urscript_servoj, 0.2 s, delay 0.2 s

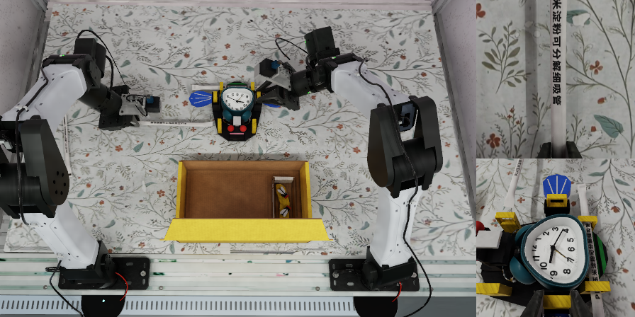R joints 15 128 91 -32 -53 -63, 425 -51 65, 1 83 -56, 100 -1 0, 24. L joints 2 114 80 -58 20 93, 360 260 47, 1 -34 -94, -100 3 -2, 10. Camera -6 11 867, 31 -1 -95, 1 -100 1
servoj([0.2593, 2.2257, 1.5851, -0.5600, -0.9324, -1.0999]) # right
rq_move(188) # right
servoj([0.0307, 1.9834, 1.3966, -1.0069, 0.3412, 1.6302]) # left
rq_move(226) # left

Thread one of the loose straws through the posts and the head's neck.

rq_move(213) # right
servoj([0.0164, 1.9821, 1.3939, -0.9994, 0.3446, 1.5871]) # left
rq_move(235) # left
